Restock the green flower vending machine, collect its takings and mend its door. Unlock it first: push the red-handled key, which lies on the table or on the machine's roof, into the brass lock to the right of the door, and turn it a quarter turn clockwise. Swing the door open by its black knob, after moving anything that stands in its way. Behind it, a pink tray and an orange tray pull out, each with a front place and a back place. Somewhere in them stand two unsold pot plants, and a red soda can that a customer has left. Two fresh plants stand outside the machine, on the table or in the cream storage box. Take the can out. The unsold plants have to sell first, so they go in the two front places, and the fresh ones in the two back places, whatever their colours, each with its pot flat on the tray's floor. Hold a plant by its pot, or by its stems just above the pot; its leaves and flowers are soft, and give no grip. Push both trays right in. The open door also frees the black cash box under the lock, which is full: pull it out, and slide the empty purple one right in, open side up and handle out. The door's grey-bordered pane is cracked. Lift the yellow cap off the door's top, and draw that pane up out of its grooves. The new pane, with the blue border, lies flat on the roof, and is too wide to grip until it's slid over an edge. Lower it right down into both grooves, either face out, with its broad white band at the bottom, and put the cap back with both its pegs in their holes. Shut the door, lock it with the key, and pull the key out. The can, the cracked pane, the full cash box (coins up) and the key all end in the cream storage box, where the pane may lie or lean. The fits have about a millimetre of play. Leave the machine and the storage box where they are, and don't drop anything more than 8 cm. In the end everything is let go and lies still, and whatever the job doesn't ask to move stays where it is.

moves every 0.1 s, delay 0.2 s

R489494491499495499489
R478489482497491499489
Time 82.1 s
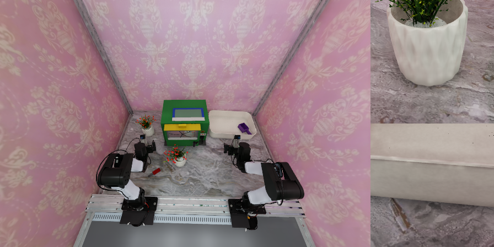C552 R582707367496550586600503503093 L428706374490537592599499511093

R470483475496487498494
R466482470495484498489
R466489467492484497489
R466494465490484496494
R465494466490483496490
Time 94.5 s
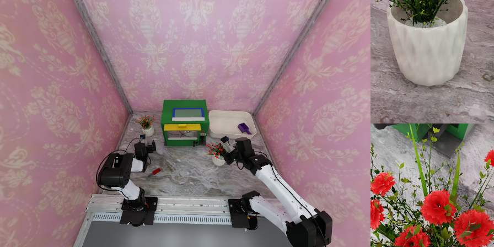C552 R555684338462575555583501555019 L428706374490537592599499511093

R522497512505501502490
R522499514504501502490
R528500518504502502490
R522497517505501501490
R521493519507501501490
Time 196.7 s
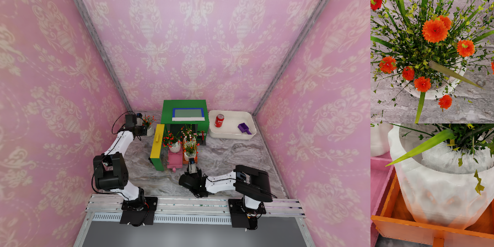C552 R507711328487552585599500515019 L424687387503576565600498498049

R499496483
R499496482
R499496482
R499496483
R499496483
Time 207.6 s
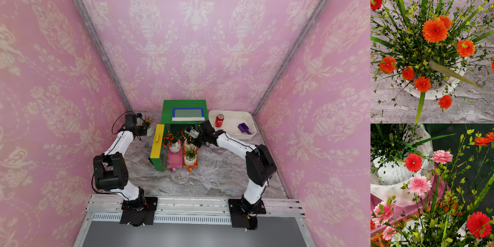C552 R506692364439573529546503589019 L424687387503576565600498498049

R500443499504500503490 L499512525
R501441497504500503490 L500513529
R502438495503499503490 L500510531
R502440496504500503490 L500506529503500500500
R499436495505500505490 L500507528
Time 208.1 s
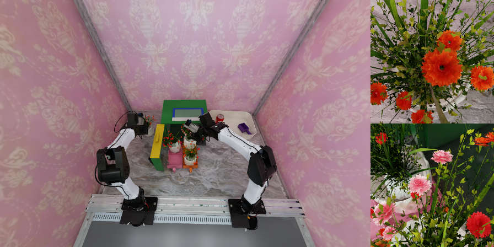C552 R506679365440574529546504589019 L424692392504577564600498497049

R498439491504501504490 L500508524
R500448491503501503490 L500505521
R489455482504505505490 L500507522
R480466472504508506490 L500508523
R474473463504511507490 L500506520
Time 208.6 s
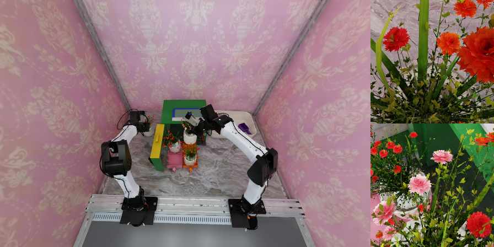C552 R505663365439573531547502588019 L425695400504576564600498497049

R472470462506513510490 L501504513
R473465469508516513490 L501502507
R474462476510519514490 L500500506
R483462490510516513490 L500500506
R482463490510516514490 L500500506
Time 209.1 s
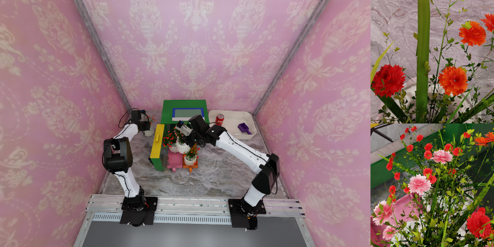C552 R493665349443575534554503584019 L425697404504576565600498497049

R481463487509517514490 L500501506
R481469485510518514490 L500502504
R478472481509516515490 L500502501
R487483491508513514490
R497489504508511513490
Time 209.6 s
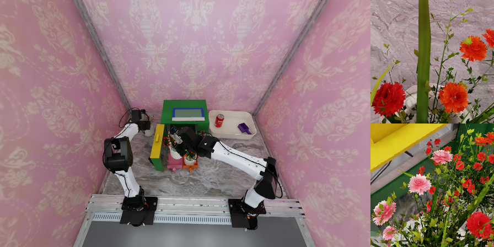C552 R483666339446571545565502576019 L425697406504576565600498497049

R501493511508509513490
R502490514508507513490
R498479513508506514490
R496472513509505514490
R495469512509504514490
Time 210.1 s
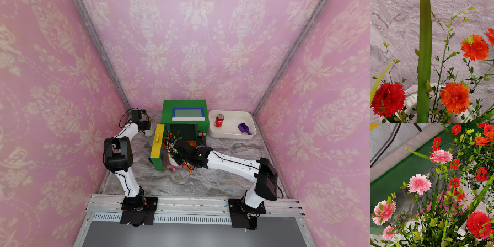C552 R482678335449572547569501572019 L425697406503576565600498497049

R496473511508504513490
R498473509507504512490
R498472510507504511490
R497472510507504511490
R497473510507503511490
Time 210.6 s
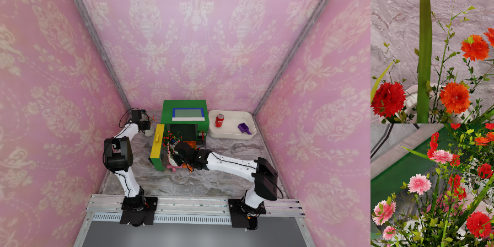C552 R482682335448570549570502572019 L425697406503576565600498497049

R498476510507503510490
R498478509507503510490
R498475509507503510490
R498473509506503509490
R499474508505503508490
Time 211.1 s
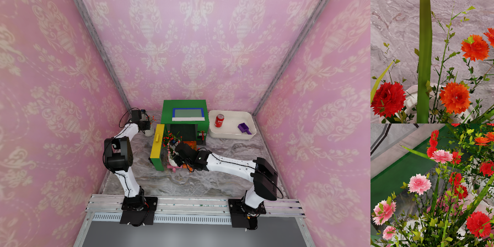C552 R481684336446568550570503572019 L425697406503576565600498497049

R500474508505503508490
R500474508505503508490
R500474508505503508490
R500474507505503507490
R499476506505503507490
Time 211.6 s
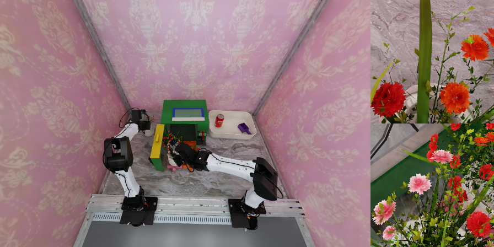C552 R481683336446567551570503571019 L425697406503576565600498497049

R498482504504502505490
R498490502502501503490
hold
R499502499
R499502499
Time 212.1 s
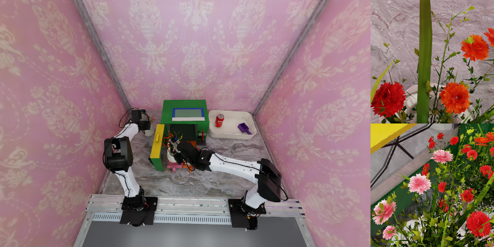C552 R481677338443560556572504570019 L425697406503576565600498497049

R499502499
R499502499
R499502499
R500502500
R500502500
R500502500
R499502499
R499502500
R500502500
R500502500
R499502499
hold
R499504501
R499507503499500499490
R499509503
R498509503
R498510503499500498490
R498510502
R498511502499500498490
R498511502
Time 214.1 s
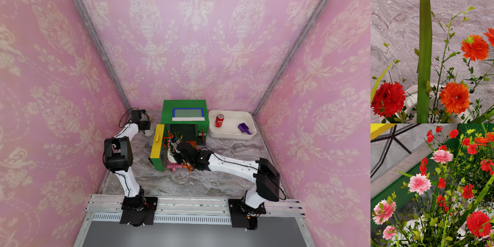C552 R481679339444562555572503569019 L425697406503576565600498497049

R498511502499500498490
R498512502
R498512502499500498490
R498512502
R498512502499500498490
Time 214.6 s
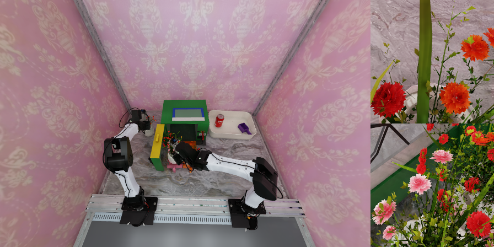C552 R481682339446564554572502569019 L425697406503576565600498497049

R498512502
R498513502499500498490
R498512502
R498512502499500498490
R498512502
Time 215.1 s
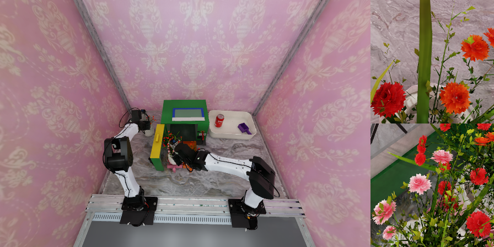C552 R481686339447566553572502569019 L425697406503576565600498497049

R498512502499500498490
R498512502
R498512502499500498490
R498511502
R498512502499500498490
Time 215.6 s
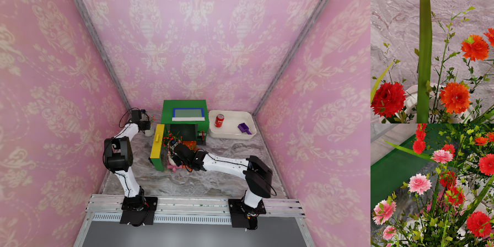C552 R480690339449569552572501569019 L425697406503576565600498497049

R499511502
R499512502499500498490
R499513502498500498490
R500514502498500497490
R500514502498500497490
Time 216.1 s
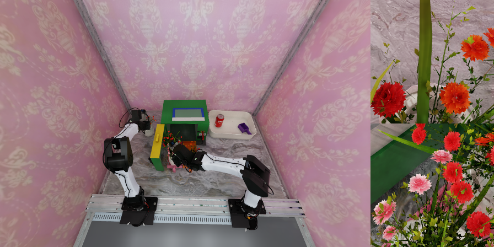C552 R480693339451570551572500569019 L425697406503576565600498497049

R500511502
R501510501
R502510500
R502510500
R502510500
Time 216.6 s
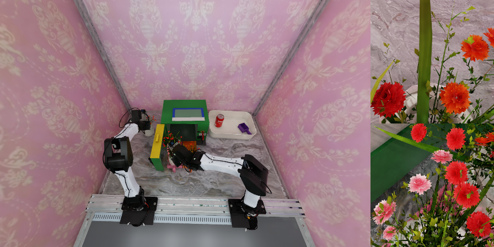C552 R479694339451571551572500569019 L425697406503576565600498497049

R502510500
R502510500
R503510500
R500500500500500500490
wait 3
R500500500500500500532 L500500500500500500495
R500500500500500500532 L500500500500500500495
R501501500500500500523 L500500500500500500494
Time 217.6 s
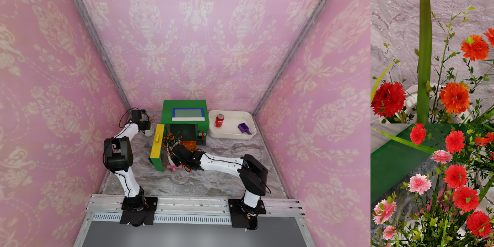C552 R479694340451571551572500569023 L425697406503576565600498497048

R502503499 L500500500500500500494
R503503498 L500500500500500500494
R503503498 L500500500500500500494
R503504498 L500500500500500500494
R503503498 L500500500500500500494
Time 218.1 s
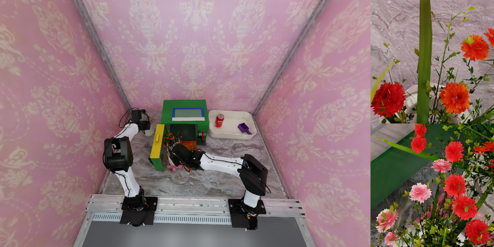C552 R479693340450569552572501569050 L425697406503576565600498497038

R503504498 L500500500500500500494
R503504498 L500500500500500500494
R503503498 L500500500500500500494
R503503498 L500500500500500500494
R502503498 L501500500500500500494
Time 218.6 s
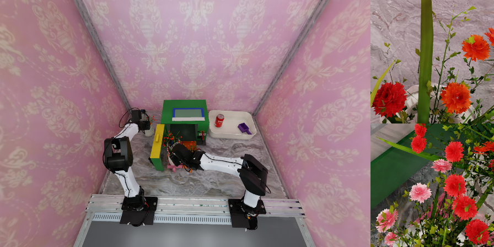C552 R479693340450570552572501569050 L425697406503576565600498498027

R502503498 L501500500500501500494
R501502499 L501500500500501500494
L501500500500501500494
L502500500500501499495
L502500500500501499495
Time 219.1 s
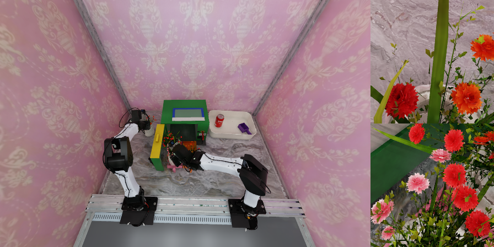C552 R479695340451571551572500569050 L424697405502576565600499498020

L502500500500501500507
hold
hold
hold
hold
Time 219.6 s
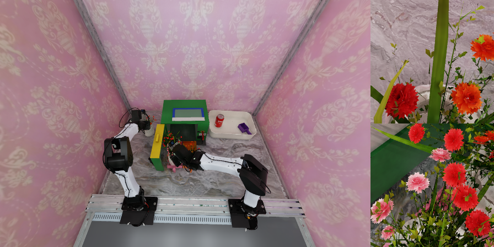C552 R479695340451571551572500569050 L424697405502576565600499498019

hold
R507489492 L501486498
R515479485 L501471497
R524469479 L501455492
R526459476 L500440492503499500500
R528463479502501502500 L499430490508499501500
R532475483502501501500 L499427489511499501500
R536487487501501500500 L499432486511499501500
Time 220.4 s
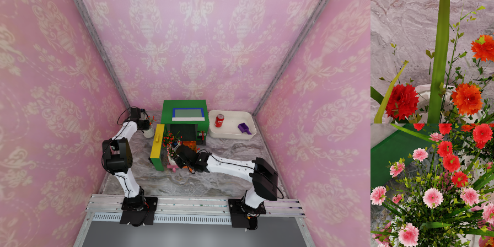C552 R485686334450570551572501570050 L425691401504580560600497497020

R527494492 L498451493509499501500
R527493495502500501500 L497454492508499501500
R529492496503499503500 L496454490509499501500
R537493496504499504500 L497446485510499502500
R526488498504499505500 L496447490511499502500
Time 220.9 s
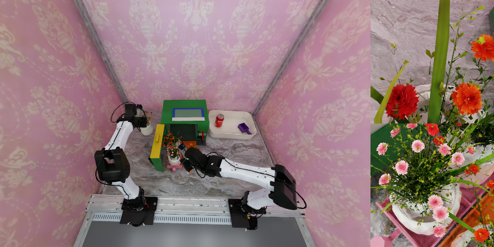C552 R496683328450570551572500570050 L427676394506577564600496496020

R522486500505498506500 L496444490512499502500
R522489500505497506500 L496445489511499502500
R530494500505497506500 L497444485511499502500
R522492499504497506500 L496450489510499502500
R517491502505496507500 L495448488511499502500
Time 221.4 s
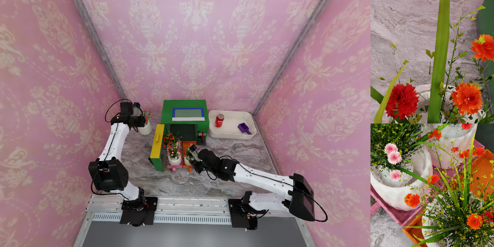C552 R510682327449567554572500569050 L428663386507574566600496494020

R516494504506495507500 L495447487511499501500
R522499505506495507500 L495445483511498501500
R515496503505495507500 L494451487510498501500
R510494504506494508493 L497448487511499502500
R508496506507494508493 L500449486511500502500
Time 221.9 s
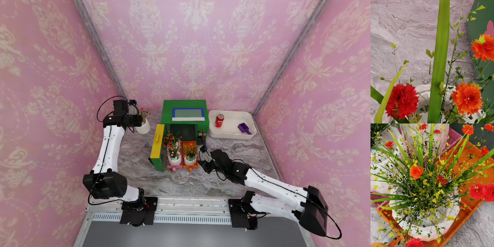C552 R522684328446563556572500569050 L429649378508571570600496493020

R512500509507494508500 L502447483510500501500
R507497507507494507500 L502454487510500501500
R503495508508494508495 L511455489510503501500
R502495508508493509495 L520460490510506501500
R506499511508494509500 L529459491510508501500
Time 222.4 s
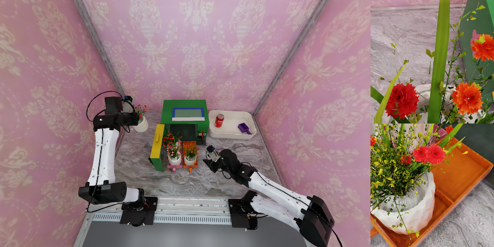C552 R529687331442558557571502570042 L430636371509567573600496492020

R503495509508494508500 L522464494510506500500
R500494508509493508500 L525466497510507500500
R499495509509493508500 L529469500510508500500
R504501512508494508500 L537471501510510500500
R501500509507494507500 L528473504510507500500
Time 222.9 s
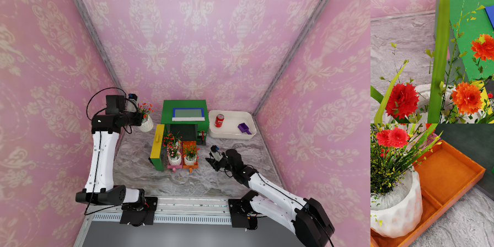C552 R533690334437551559569503572039 L441629366518565573598496479020

R501497509508494507491 L526476506509505499500
R501495510510493508491 L529477508509505499500
R505499513510494508495 L536477509509507499500
R502498509508494507500 L529480512508505499500
R497491504508494506500 L527485515507503499500
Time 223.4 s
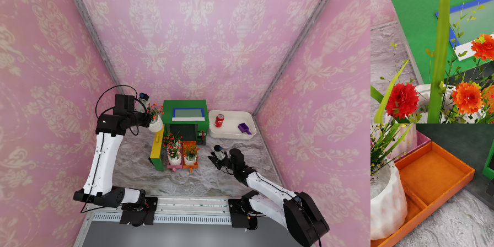C552 R538695339434546559568504573031 L457625362531563571593497463020

R493485501508494505500 L530489517507502499500
R494487500507495504500 L538490516507504498500
R496491500505497502500 L530487517507502497500
R497494499503497502500 L529486521508501497500
R498496499502498501500 L532485522509501497500
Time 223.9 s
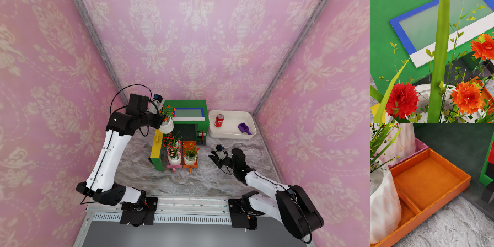C552 R538695341430540559566503575031 L472626360540565565586497450020

R499498499 L540486522510503497500
L534486521509502496500
L533486523509501495500
L535485523509501495500
L542486523510503495500
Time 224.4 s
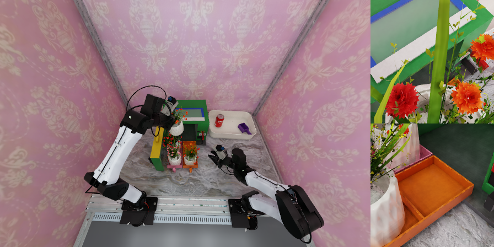C552 R537694340428538559564502577031 L486629360546567559580497441020

L536485521510502495500
L533493521509502495500
L531499521508501495500
L534505520508503495500
L529520519506502497500
